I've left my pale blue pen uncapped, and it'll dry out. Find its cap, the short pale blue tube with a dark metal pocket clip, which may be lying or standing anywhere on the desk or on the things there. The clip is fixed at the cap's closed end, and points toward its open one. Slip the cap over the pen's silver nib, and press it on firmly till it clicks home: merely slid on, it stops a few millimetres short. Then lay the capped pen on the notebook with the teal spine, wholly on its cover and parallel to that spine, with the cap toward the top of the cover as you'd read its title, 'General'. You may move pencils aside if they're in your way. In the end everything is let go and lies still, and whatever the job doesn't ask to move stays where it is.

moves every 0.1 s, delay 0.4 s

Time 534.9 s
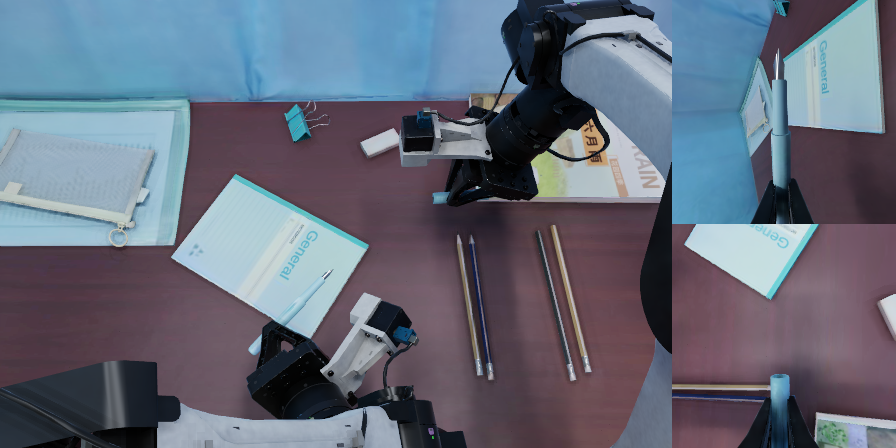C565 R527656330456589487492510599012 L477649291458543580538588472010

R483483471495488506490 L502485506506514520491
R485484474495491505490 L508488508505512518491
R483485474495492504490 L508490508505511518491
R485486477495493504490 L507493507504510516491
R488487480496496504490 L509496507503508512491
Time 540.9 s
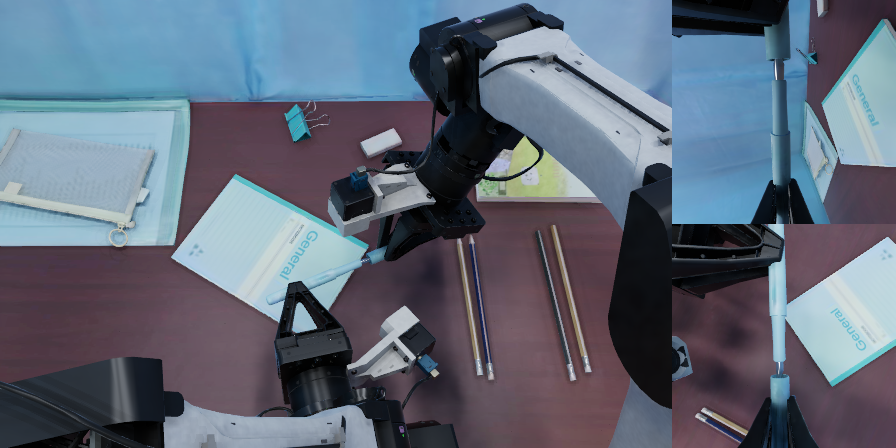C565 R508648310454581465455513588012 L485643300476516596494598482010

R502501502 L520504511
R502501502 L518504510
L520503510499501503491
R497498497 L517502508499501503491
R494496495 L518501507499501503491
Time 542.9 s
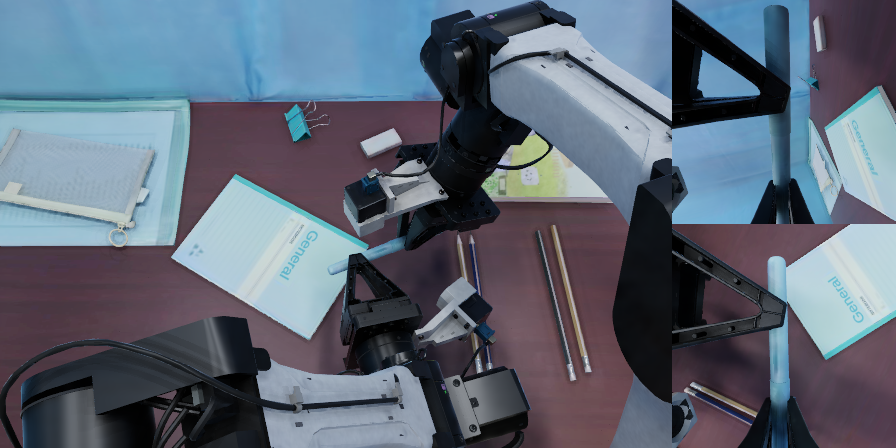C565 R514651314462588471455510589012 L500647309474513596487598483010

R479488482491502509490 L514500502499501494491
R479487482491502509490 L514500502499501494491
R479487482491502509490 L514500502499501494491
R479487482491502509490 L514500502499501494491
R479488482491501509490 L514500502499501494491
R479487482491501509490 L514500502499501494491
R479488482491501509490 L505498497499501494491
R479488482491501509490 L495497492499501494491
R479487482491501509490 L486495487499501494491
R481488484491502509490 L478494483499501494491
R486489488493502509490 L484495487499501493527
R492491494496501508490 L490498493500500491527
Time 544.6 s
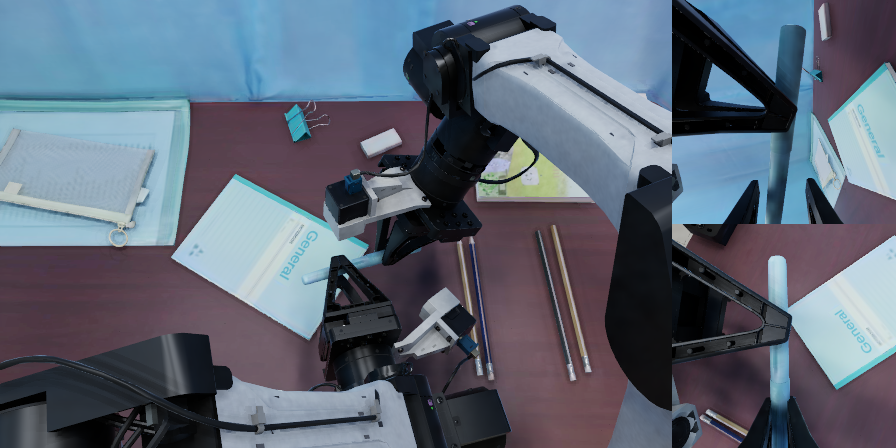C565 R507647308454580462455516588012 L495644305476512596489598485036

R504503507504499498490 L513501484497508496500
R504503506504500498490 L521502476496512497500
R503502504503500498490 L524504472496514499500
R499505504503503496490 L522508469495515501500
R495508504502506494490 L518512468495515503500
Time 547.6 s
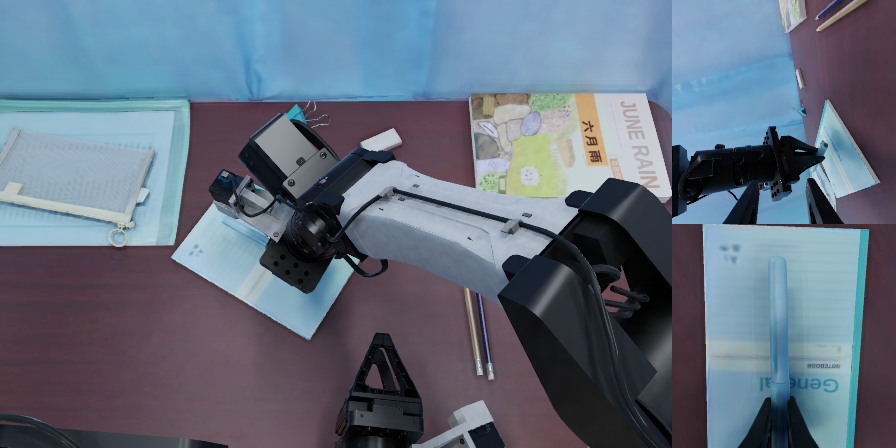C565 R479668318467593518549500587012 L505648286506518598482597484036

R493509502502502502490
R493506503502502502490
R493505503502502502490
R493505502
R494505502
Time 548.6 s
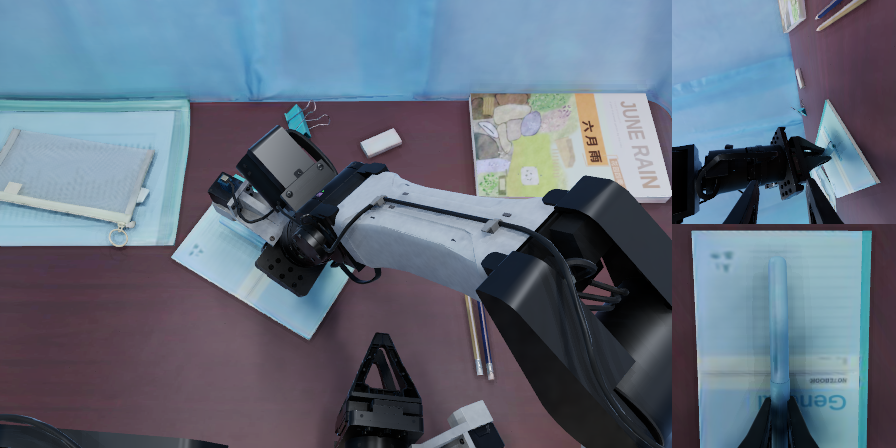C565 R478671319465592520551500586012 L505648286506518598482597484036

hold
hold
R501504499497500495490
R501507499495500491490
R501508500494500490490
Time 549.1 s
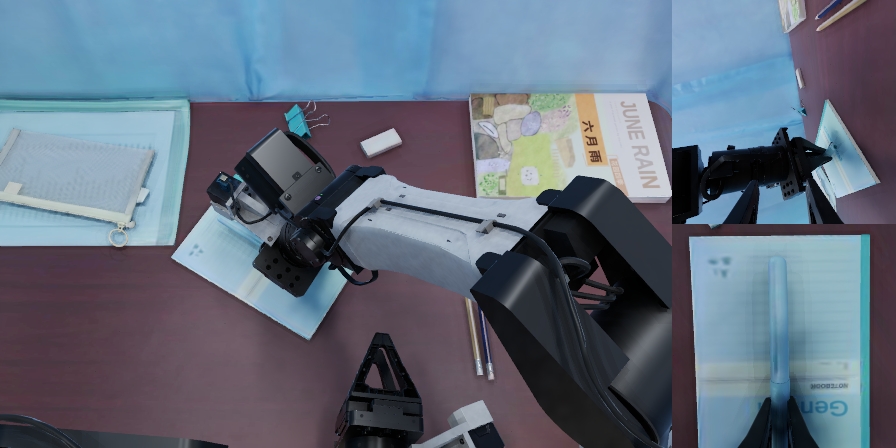C565 R477672319465591521552500585012 L505648286506518598482597484036

R501506500495500492490
R504505498496500494490
R504505497497500496490
R504504498498500496522
R504504498498500497522
R504503498498500497518
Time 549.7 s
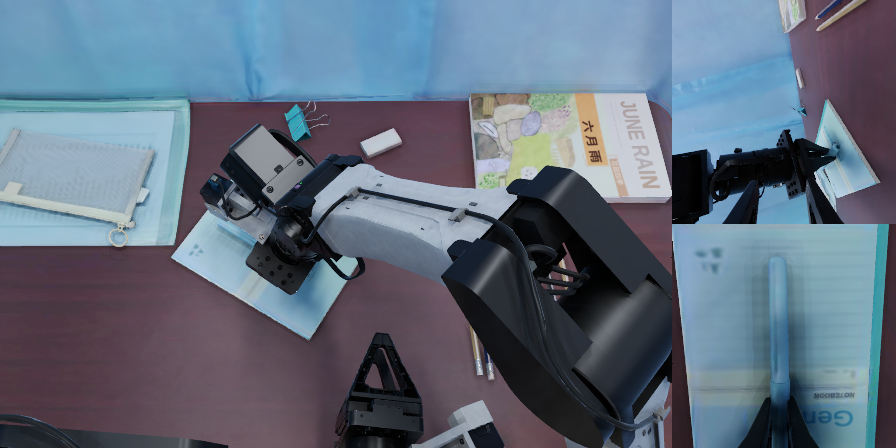C565 R476674320471594517552500586012 L505648286506518598482597484036

R504503496497499497500
R503503496497499498500
R503503496498499498500
R504493496
R504483496
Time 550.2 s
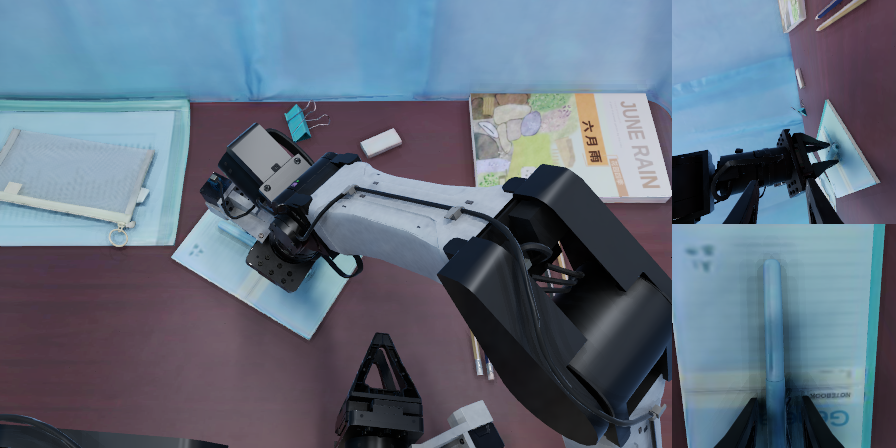C565 R476674320473595518552499585033 L505648286506518598482597484036

R504467496
R503452498
R502440500502500503500
R503431500504500505500
R502444501505500506500
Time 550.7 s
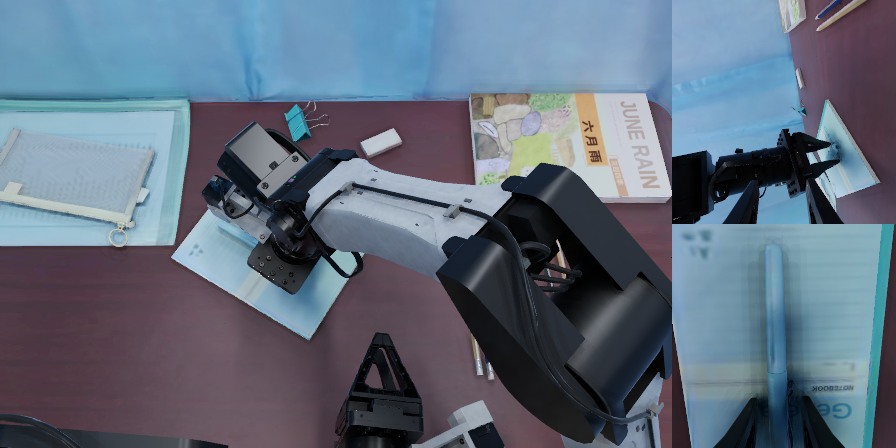C565 R478674319477596514552500585033 L505648286506518598482597484036

R501462502504500505500
R499477503503500504500
R497482504503500504500
R495481506504500505500
R494481508505500506500
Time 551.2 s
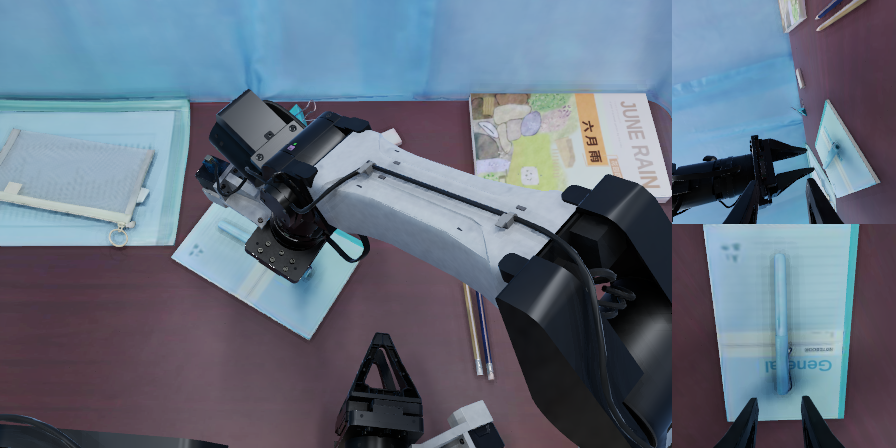C565 R480661317478597513552500585033 L505648286506517598482597484036

R494481507505500506500
R494483506504499505500
R494488505503499504500
R496495504502499502500
hold
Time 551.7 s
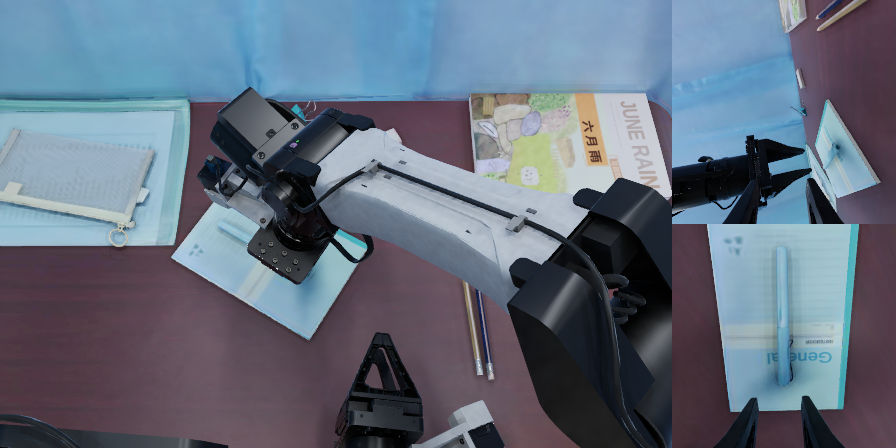C565 R481659316479597512552501585033 L505648286506517598482597484036

R500502500
R501502500
R501503499
R501503499
R501503499
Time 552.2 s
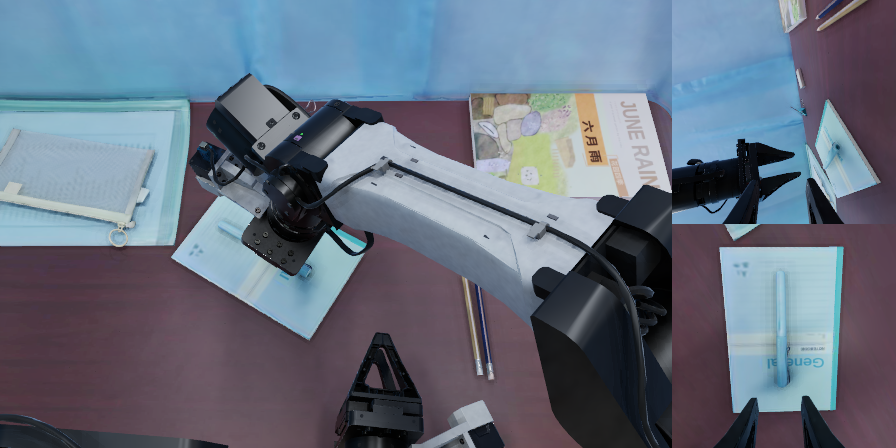C565 R479655318475595516552500586033 L505648286506517598482597484036

R502503499
R502503499
R502503499
R502503499
R502503499
R501502499
R501502499
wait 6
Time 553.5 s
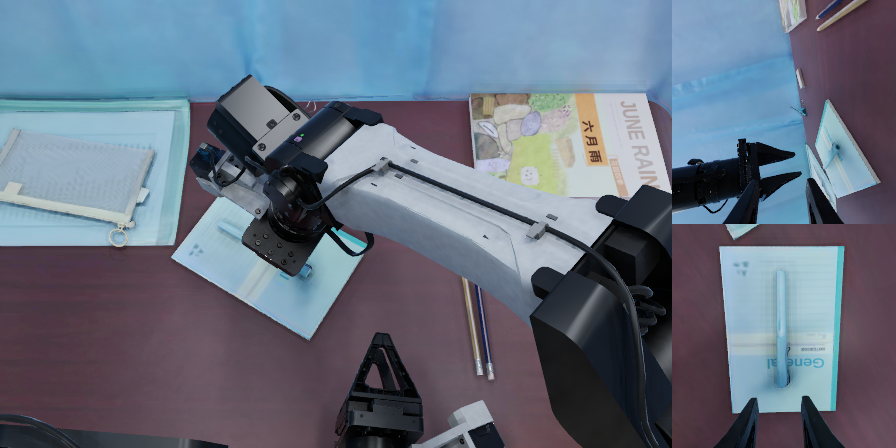C565 R479655317475596516551500586033 L505648286506517598482597484036

hold
hold
hold
hold
hold
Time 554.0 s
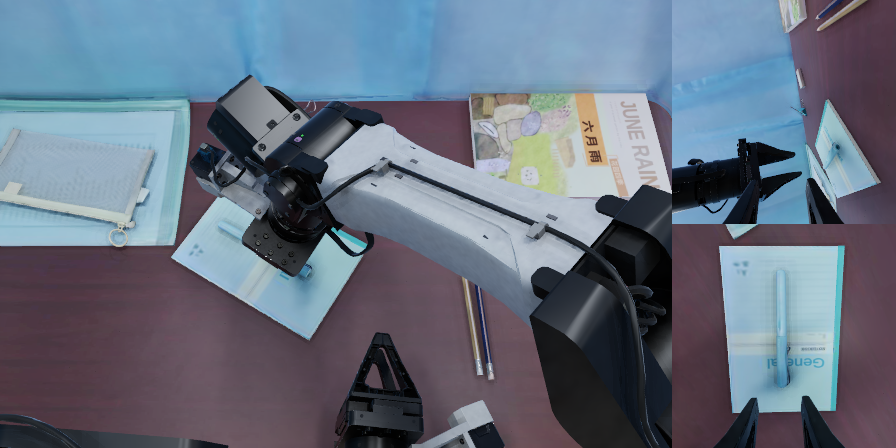C565 R479655317475596516551500586033 L505648286506517598482597484036

done
